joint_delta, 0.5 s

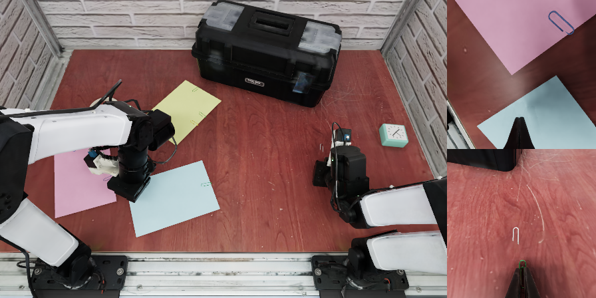R joints 14 75 4 33 16 12, 276 -288 18, 79 -11 -60, -12 -99 2, 7. L joints -32 93 51 -63 -7 -103, 172 212 38, -17 22 -96, 91 -34 -24, 0. Camera -118 -6 707, 53 0 -85, 0 -100 0

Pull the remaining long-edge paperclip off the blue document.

R491526486555476489510
